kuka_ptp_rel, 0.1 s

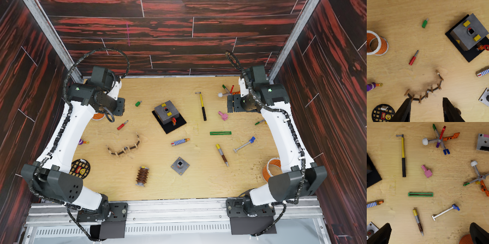R joints 9 86 95 -71 3 7, 349 -261 269, 46 1 -89, 2 -100 0, 93. L joints -13 90 97 -72 -2 -3, 350 228 258, 41 -6 -91, -17 -99 -1, 41. Camera -108 -8 936, 50 -3 -86, -3 -100 1

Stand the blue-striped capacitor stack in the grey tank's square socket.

L: PTP_REL {A1 -1.37, A2 0.90, A3 -0.17, A4 0.65, A5 0.40, A6 1.82}
L: GRIP(41.5)
